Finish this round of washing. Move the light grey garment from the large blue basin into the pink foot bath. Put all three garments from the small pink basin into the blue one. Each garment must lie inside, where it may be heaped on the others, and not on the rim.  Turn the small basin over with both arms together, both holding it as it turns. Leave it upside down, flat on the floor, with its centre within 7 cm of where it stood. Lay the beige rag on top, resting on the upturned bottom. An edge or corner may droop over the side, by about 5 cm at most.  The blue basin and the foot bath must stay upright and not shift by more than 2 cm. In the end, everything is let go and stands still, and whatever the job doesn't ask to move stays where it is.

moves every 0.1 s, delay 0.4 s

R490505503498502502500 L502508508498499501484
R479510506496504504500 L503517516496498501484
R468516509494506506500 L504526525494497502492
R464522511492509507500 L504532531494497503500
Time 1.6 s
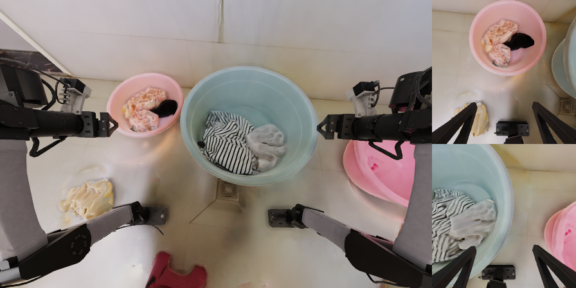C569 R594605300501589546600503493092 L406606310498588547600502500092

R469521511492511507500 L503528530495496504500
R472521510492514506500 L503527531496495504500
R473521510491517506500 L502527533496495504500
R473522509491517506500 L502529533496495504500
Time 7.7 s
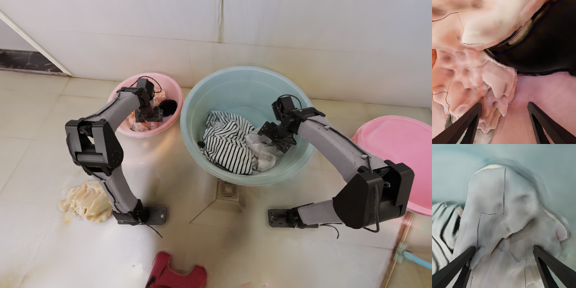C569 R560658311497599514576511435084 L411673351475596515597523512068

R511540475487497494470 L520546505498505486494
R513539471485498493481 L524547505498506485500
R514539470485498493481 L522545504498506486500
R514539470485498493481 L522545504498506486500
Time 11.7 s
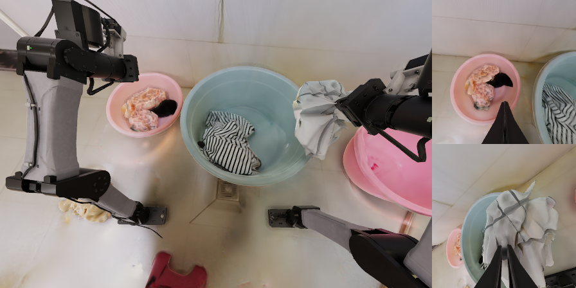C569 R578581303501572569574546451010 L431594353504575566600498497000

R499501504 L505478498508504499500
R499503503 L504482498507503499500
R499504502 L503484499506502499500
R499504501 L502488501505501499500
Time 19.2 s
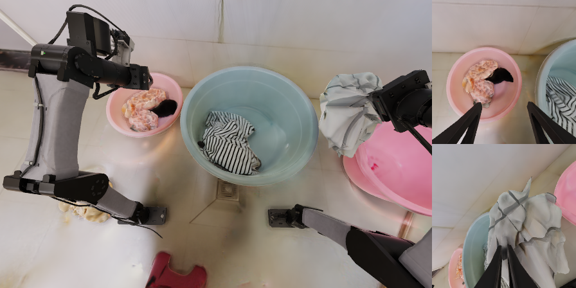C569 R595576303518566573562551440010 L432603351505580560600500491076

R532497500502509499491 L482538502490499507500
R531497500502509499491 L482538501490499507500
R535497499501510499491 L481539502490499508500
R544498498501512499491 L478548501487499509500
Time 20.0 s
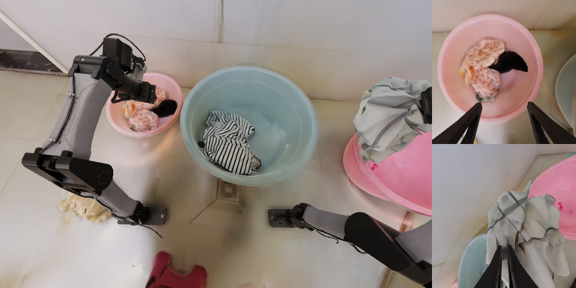C569 R620574299540565565541551424010 L425627352494591540599510492076

R535500497501509498491 L481538498489498507500
R534501497501508498491 L482534497490499506500
R535501494501509498491 L483529496491499506500
R545503491501512498491 L482531496491499506500
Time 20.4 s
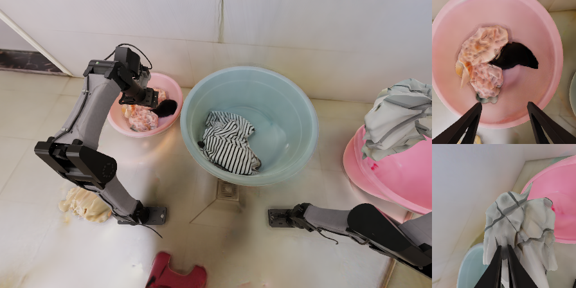C569 R630576298545566559531550420010 L423637352489594531599514491076

R535502496501508498491 L484527496492499505500
R535502495502508497491 L486521495493499504500
R538502492502509497491 L487514495495500503500
R545503488502511497491 L488511495496500503500
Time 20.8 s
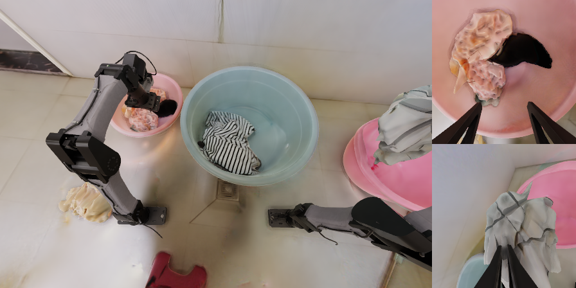C569 R640577295551567554522550416010 L421645353485596524598518491076

R536505493501508498491 L488511495496500503500
R536509495500507499491 L489511495496499503500
R536510493500507499491 L490510495496499502500
R543511489500509499491 L494508497497500501500
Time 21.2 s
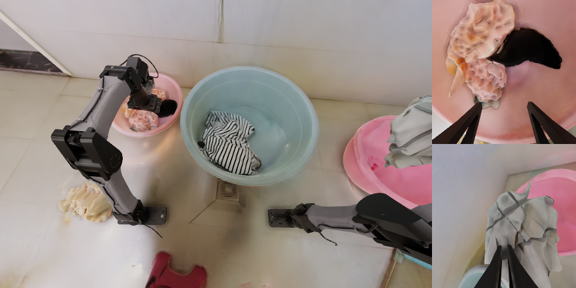C569 R650579292557566549514550415010 L420648353483596521598519490076

R544518490499509501491 L498505497
R541523491498509503491 L500502498
R538527492497508504491
R532531492496507506491
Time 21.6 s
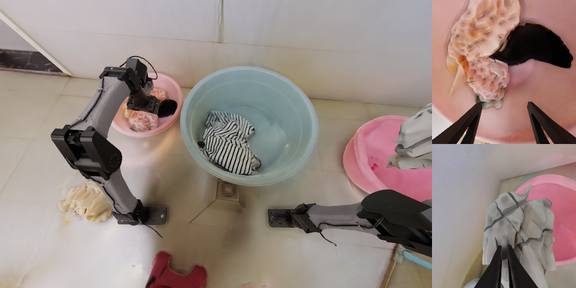C569 R660583289559568543506549413010 L417650352481596519597521491076

R528534492495506507491
R524537493494506509491
R520541493494505510491
R515544492493505511491
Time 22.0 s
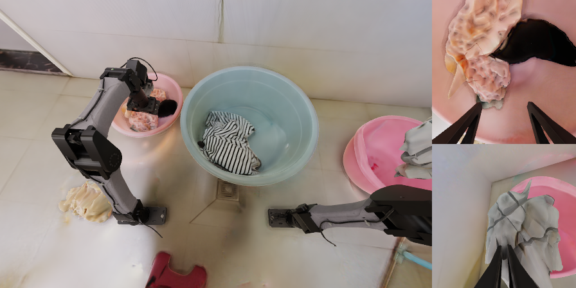C569 R671591287558573536496546411010 L417651351481597518597521490076

R511548490492504512491
R506538490494504510491
R504545490493504511491
R503551490492503512491
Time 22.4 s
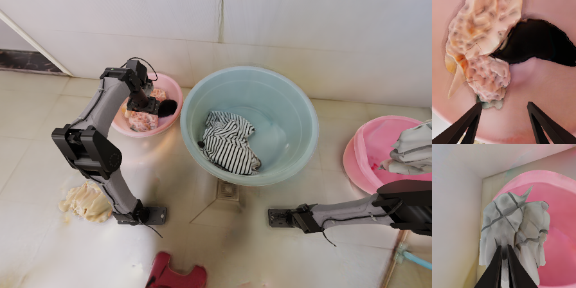C569 R679602287553579530490541410010 L417651351481597518597521490076

R503558491492503513491
R504547492493503510491
R502546492493503510491
R501542492494503508491
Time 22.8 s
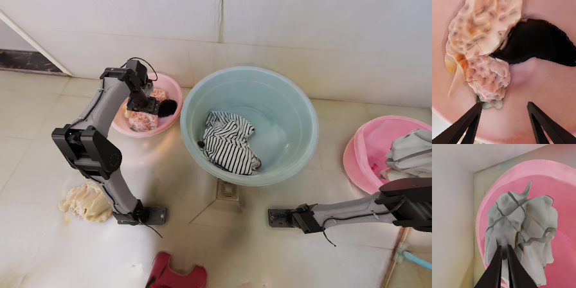C569 R681610286547584526485537408010 L417651351481597518597521490076

R500543491494503508491
R498544490494503509491
R498536490494503508491
R498531490494503507491
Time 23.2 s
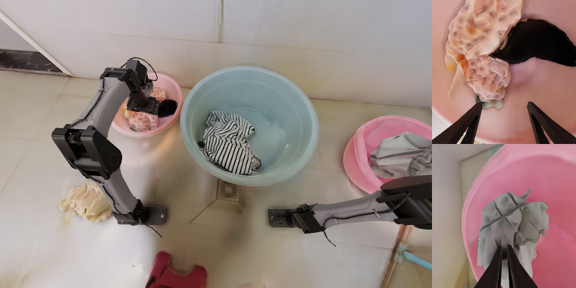C569 R682621286541589523482532407010 L417651351481597518597521490076

R498529490495503507491
R497529490494503507491
R495530489494503508491
R494531488494503508491
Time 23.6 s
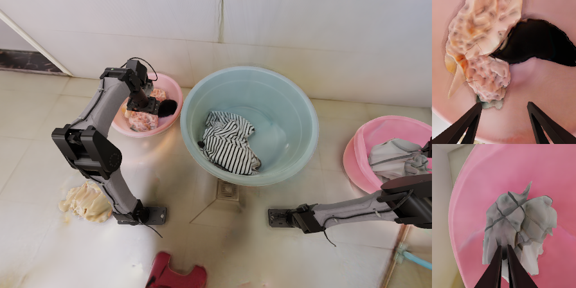C569 R682629286537591521481529406010 L417651351481597518597521490076

R493532488494503509491
R492533487493503509491
R491532487493503510491
R490531486493503510540
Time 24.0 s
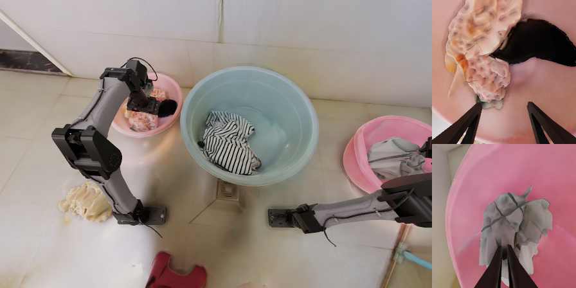C569 R683631287537590521481529406010 L417651351481597518597521490076

R488530485493502511540
R487530485493503511540
R487530485492503511540
R487530485492502511537
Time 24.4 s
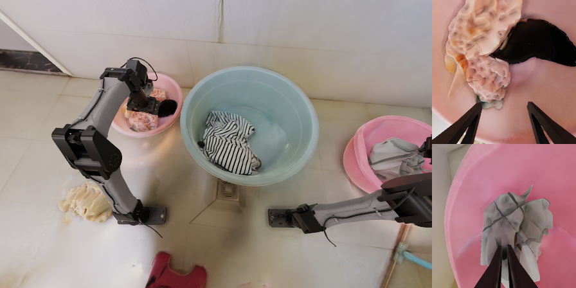C569 R685632288538590521481530406016 L417651351481597518597521490076

R488527486493502510518
R488521488494502509500
R489513491496501507500
R490509496497500506500
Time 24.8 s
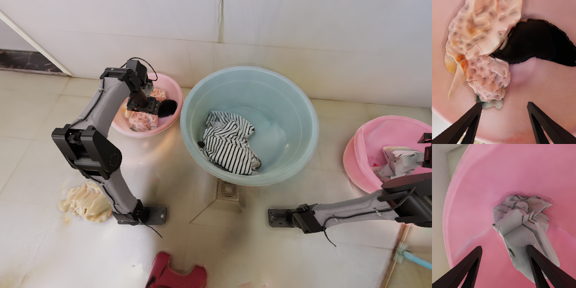C569 R685634287538590520481529406081 L417651351481597518597521490076

R491508498498500505500
R493506499499500504500
R495505501
R496504502
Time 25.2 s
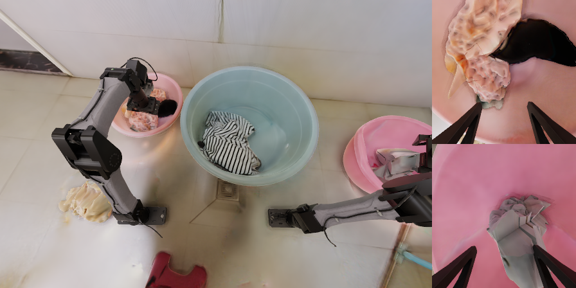C569 R684637285534593516478525406091 L417651351481597518597521490076

R497504502
R498503502
R498503502
R499503502
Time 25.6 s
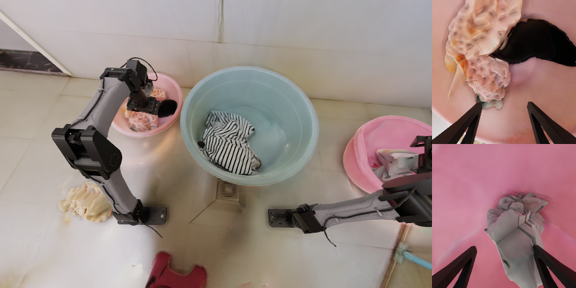C569 R683638284532594514477522405091 L417651351481597518597521490076

R499503502
R499503502 L497511503
R499503502 L495523505
R499503501 L492536508
R499503501 L489542514
R499503502 L488538517503500501500
R499503502 L489540519503500501500
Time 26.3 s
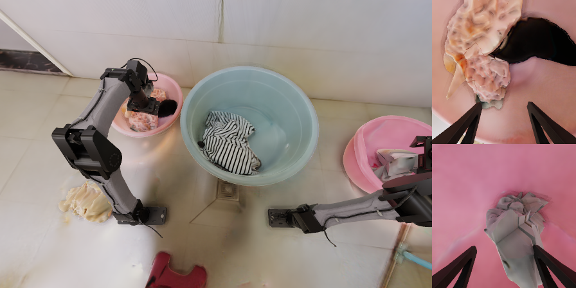C569 R683638284532594514477522405091 L416653351481597516597521489076

R499502502 L491540519503501500500
R499502502 L493532516503501500500
R499503502 L493529512503501500500
R499502502 L494526510503501500500
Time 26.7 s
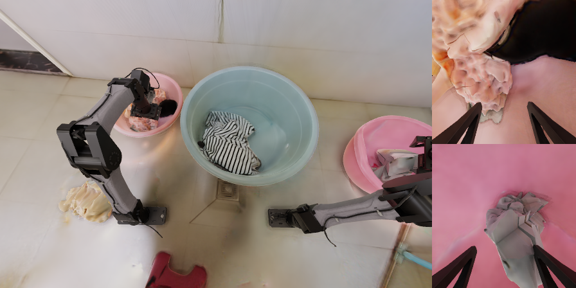C569 R682638284532594514477522405091 L414664351481597514597521490076

R499502501 L494526508
R499502501 L494524506
R499502502 L494524503
R499502502 L494525501
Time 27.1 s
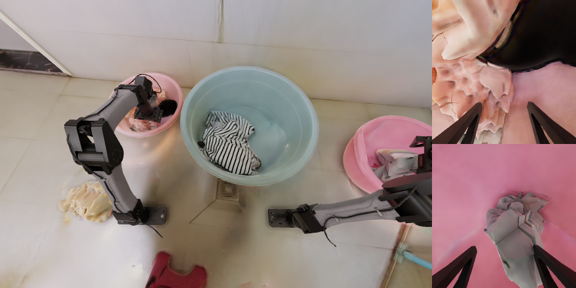C569 R682638284532594514477522405091 L413672353481597516597521490076

R499502502 L494526499
R499503502 L494527497
R499502502 L494527495
R499502502 L494528493496500501500
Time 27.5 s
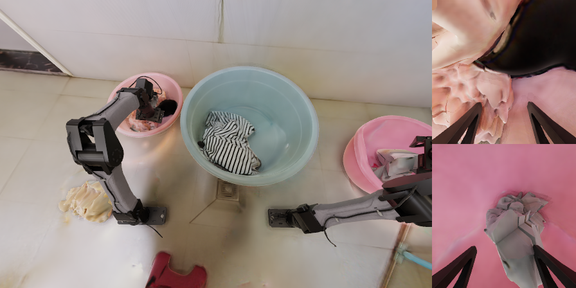C569 R682638284532594514477522405091 L413675354481596519597521491076

R499502501 L493527491495500501500
R499502501 L493525491495500501500
R499502502 L493523490494500501500
R499502502 L493522490494500501500
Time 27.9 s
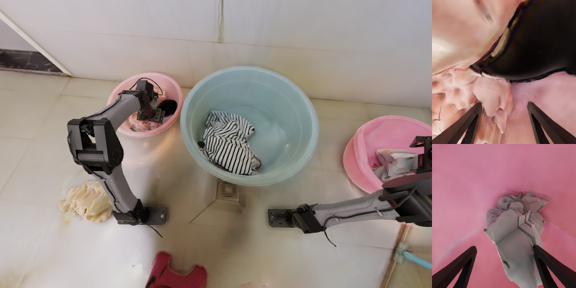C569 R682638284532594514477522405091 L413677356482596522597521491076

R499502502 L493521489494499501500
R499502502 L493521489493499501500
R499502502 L493520489493499501500
R499502502 L494519489493499501500
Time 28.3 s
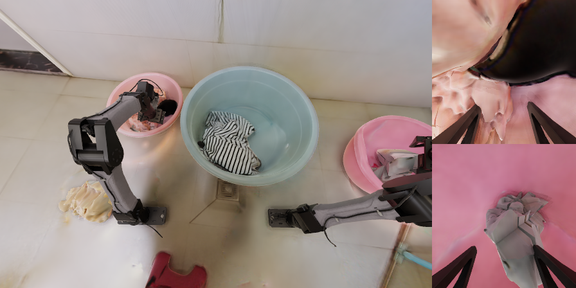C569 R682638284532594514477522405091 L414678357482595524597521491076

R499502501 L494519489493499501500
R499502502 L494519489493499501500
R499502502 L493522488493499501500
R499502502 L492525487493499501500
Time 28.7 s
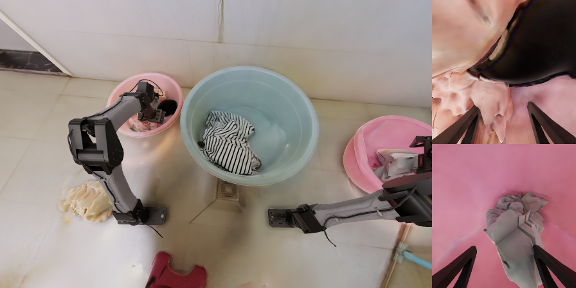C569 R682638284532594514477522405091 L414678357482595524597521490076

R499502502 L492527486493499501500
R499502502 L492529485493499501500
R499502502 L491532484493499501500
R499502501 L491530482492498501500
R499502501 L490529481491498501460
R499502502 L490527480491498501460
R499502502 L494527479489498499460
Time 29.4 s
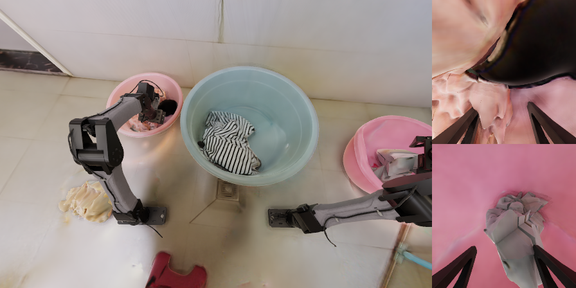C569 R682638284532594514477522405091 L414679357482595526597521490076

R499502502 L502527477488500498463
R499502502 L501526477488500499467
R499502502 L500526477488500499468
R499502502 L500526477488500499468
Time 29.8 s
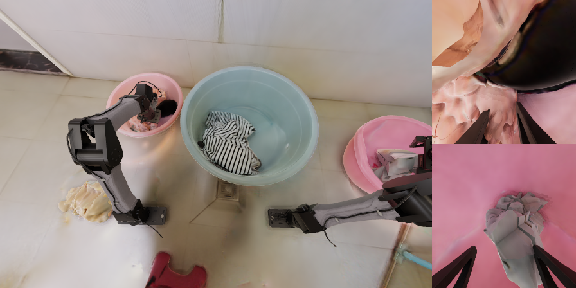C569 R682638284532594514477522405091 L411680358479594528597524492036

R499502502 L500526477488500499490
R499502502 L500526477488500499490
R499502502 L500526477488500499490
R499502502 L500526477488500499490
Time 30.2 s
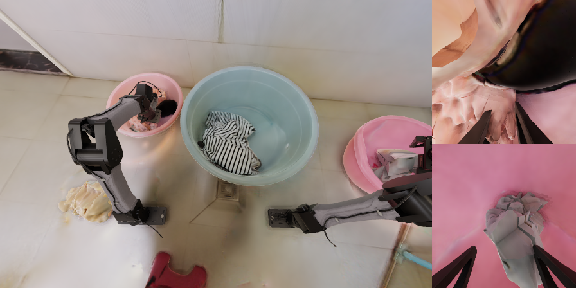C569 R682638284532594514477522405091 L411680358480594528597523492033

R499502501 L500526477488500499490
R499502502 L500525477488500499490
R499502502 L500526477488500499490
R499502502 L500526477488500499490
R499502502 L501513478488500499490
R499502502 L502500479488500499490
R499502502 L503479480488500499490
R499502502 L504459482488500500490
R499502502 L504442484491500500470
R499502502 L506427490496500500470
R499502501 L509419490502501497470
R499502501 L511412489507502495490
R499502502 L510427491507502496490
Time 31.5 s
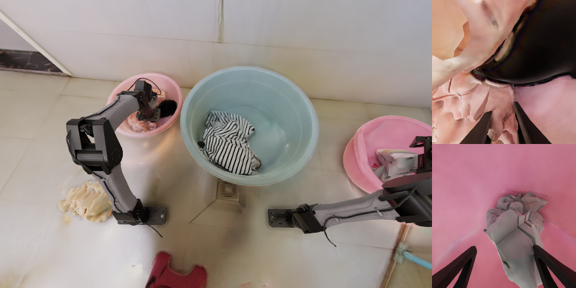C569 R682638284532594514477522405091 L412675356482596522597520491031

R499502502 L514419492512502494490
R499502502 L518414493516503492490
R499502502 L515426496516503493490
R499502502 L518415500521503492490
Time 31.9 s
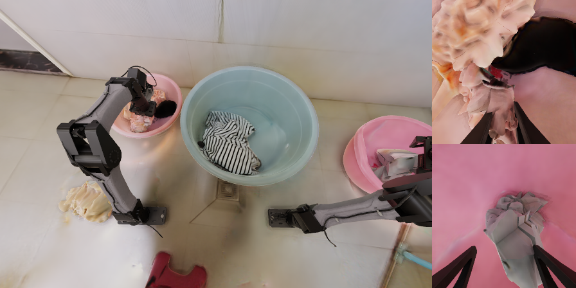C569 R682638283532594514477522405091 L413661355484597519598518490030

R499502502 L515430505519503494490
R499502502 L519421505522504493490
R499502502 L523411505525504493490
R499502502 L521419504523504494490
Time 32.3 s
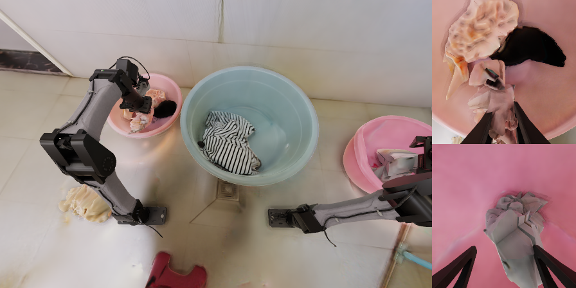C569 R682638283532594514477522405091 L416648350490597523599512489029

R499502502 L517431505521503495490
R499502502 L518426504523503495490
R499502502 L521416505526504495490
R499502502 L520420506525503495490
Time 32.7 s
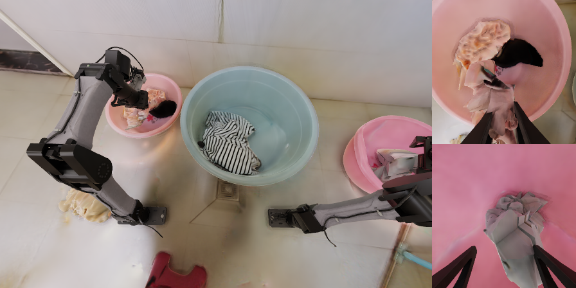C569 R682638283532594514477522405091 L419636350496595531599509488029

R499502502 L516427506523503496490
R499502502 L518419504525503496490
R499502502 L521411504528504495490
R499502502 L520418504526504496490
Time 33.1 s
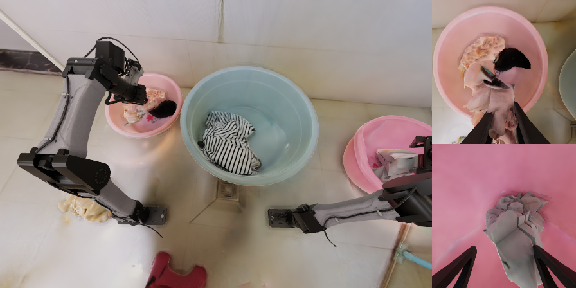C569 R682638283532594514477522405091 L422626350499592540599507487029

R499502502 L516430503523503496490
R499502502 L516423502525503496490
R499502502 L518419502526503495490
R499502502 L517422503526503496490
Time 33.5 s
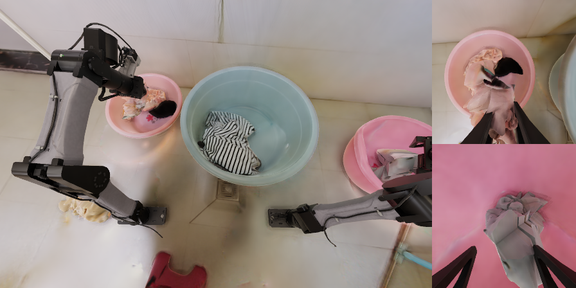C569 R682638283532594514477522405091 L426615351502587549599507485029

R499502502 L517423503526503496490
R499502502 L512437501522502496490
R499502502 L510441502521501496490
R499502502 L508447502519501497490
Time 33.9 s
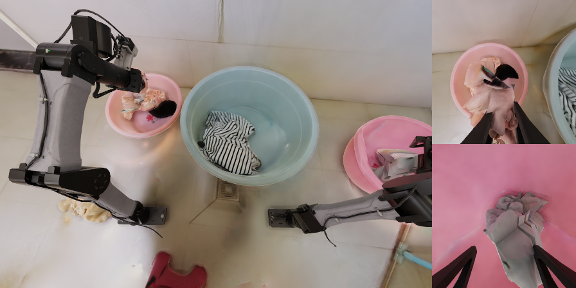C569 R682638283532594514477522405091 L429605352504582556598507483029

R499502502 L507448502519501497490
R499502502 L507448502519501497490
R499502502 L507449502519501497490
R499502502 L506452502518501497490
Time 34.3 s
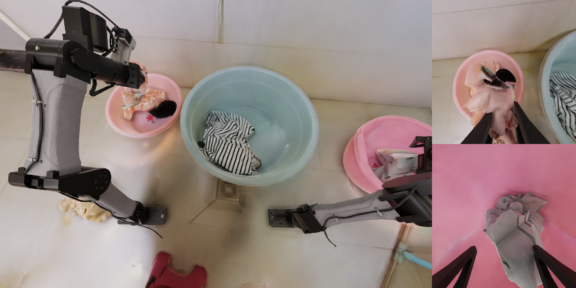C569 R682638283532594514477522405091 L431600352505580560598506483029

R499502502 L504459503515501498490
R499502502 L502471506512500498490
R499502502 L501487509507500499490
R499502502 L501501509
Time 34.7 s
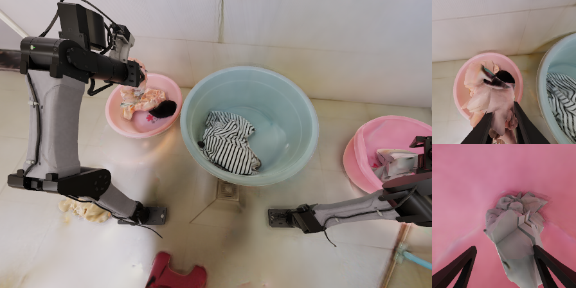C569 R682638283532594514477522405091 L432596351507577563598506482029

R499502502 L501507507
R499502502 L501508506
R499502502 L501509505
R499502502 L500510504
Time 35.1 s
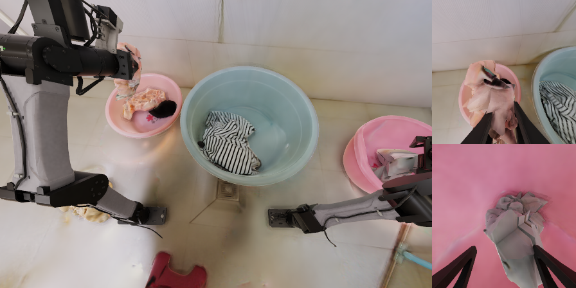C569 R682638283532594514477522405091 L433585351508568573598506483029

R499502502 L500510503
R499502502 L500509503
R499502502 L500507503
R499502502 L500505502
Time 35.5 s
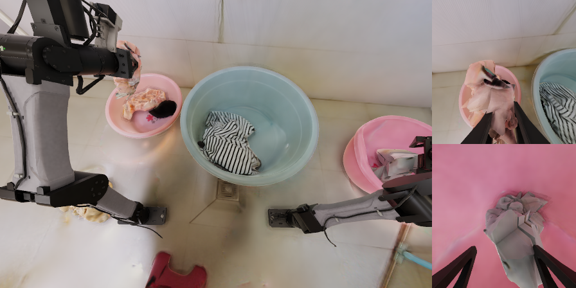C569 R682638283532594514477522405091 L433584352508567574598506483029

R499502502 L500504502
R499502502 L500503501
R499502502 L500502501
R499502502
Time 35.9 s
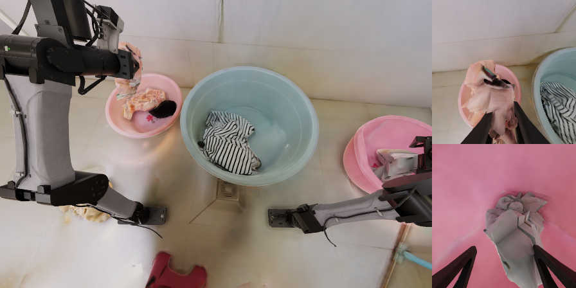C569 R682638283532594514477522405091 L433586352508568573598506483029

R499502502
R499502502
R499502502
R499502503 L513497498502503500490
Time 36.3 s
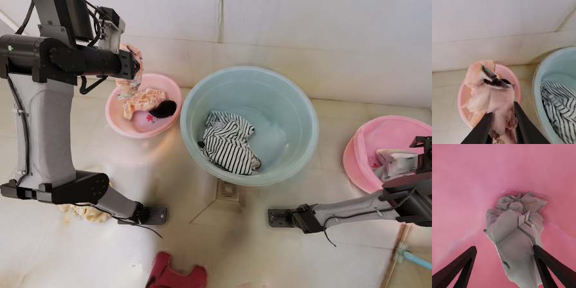C569 R682638283532594514477522405091 L433587353508569572598506483029

R499502502 L526494496503507499490
R499502502 L539491494505510499490
R499502502 L544485492506511498490
R499502502 L543482492508511497490
R499502502 L542481491508510497490
R499502502 L542481491508510497490
R499502502 L543480489508510497490
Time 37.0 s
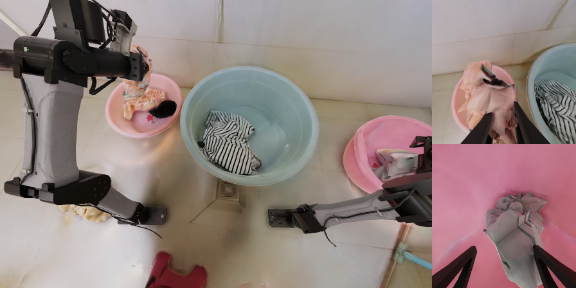C569 R682638283532594514477522405091 L442588352513569571597506476029

R499502502 L528482492507507497490
R499502502 L528485494507506497490
R499502502 L530489494506507497490
R499502502 L539491493506508497490
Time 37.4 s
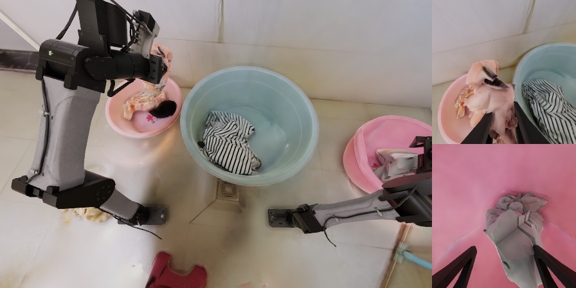C569 R682638283532594514477522405091 L457587351524566572593506464029

R499502502 L531490493505507498490
R499502503 L530494496504506498490
R499502502 L530501499503505499490
R499502502 L537506501503506499490
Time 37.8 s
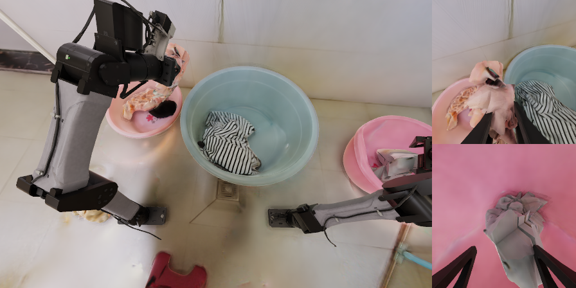C569 R682638283532594514477522405091 L469586349531563571590506456029

R499502502 L530505501502505499490
R499502503 L528510502501504499490
R499502503 L527513504501504499490
R499502502 L533517502501505500490
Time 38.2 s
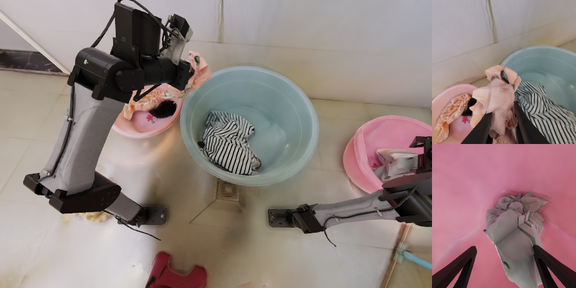C569 R682638283532594514477522405091 L480586346538561569585506448029

R499502502 L527512502501504500490
R499502502 L526515503501503500490
R499502503 L525517505501503500490
R499502502 L530521505501503500490
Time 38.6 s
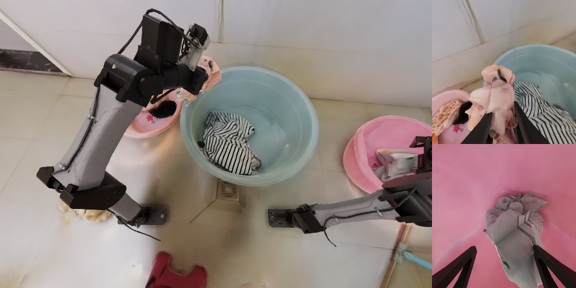C569 R682638283532594514477522405091 L490591346542562566581506442029

R499502502 L524516505
R499502502 L524518504500502500490
R499502503 L524519504500502501490
R499502503 L529521505500503501490
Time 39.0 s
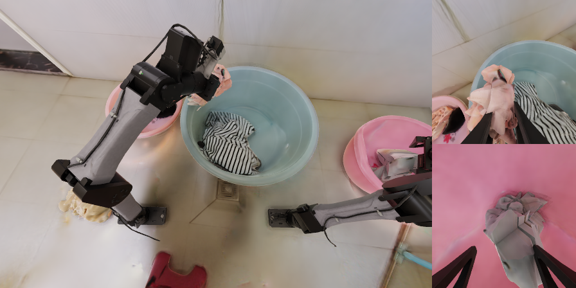C569 R682638283532594514477521405091 L500599345546563562578506438029

R499502502 L523516504
R499502502 L523516504501502500490
R499502502 L524512504502502499490
R499502503 L529513505502503499490
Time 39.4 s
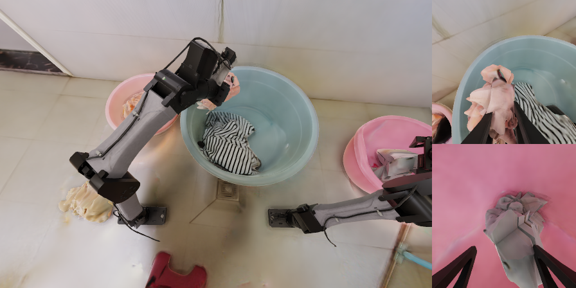C569 R682638283532594514477521405091 L508607346547566559575505434029

R499502502 L523510504
R499502502 L523515504500502500490
R499502502 L522512503501502500490
R499502503 L526511505502503499490
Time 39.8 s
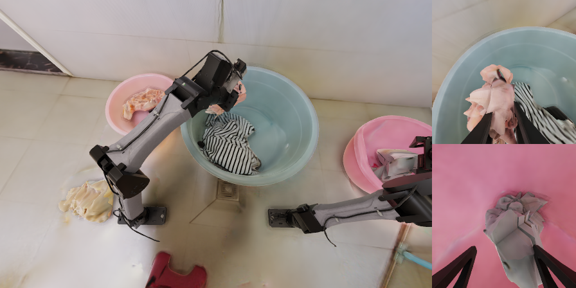C569 R682638283532594514477521405091 L516616346548568555572505431029

R499502503 L521503504502502498490
R499502503 L520508504502502499490
R499502502 L518512503501502500490
R499502502 L521517504501502500490
